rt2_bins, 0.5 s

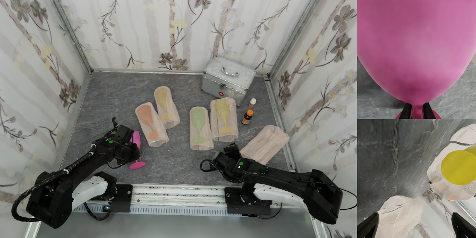R 184 -269 60, 74 -33 -58, 67 41 62, 89. L 156 206 40, 18 -29 -94, 30 -90 33, 14. Camera -190 9 951, 53 0 -85, 2 -100 1

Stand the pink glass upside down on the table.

0 121 133 164 127 128 127 12 130 126 145 128 129 128 255
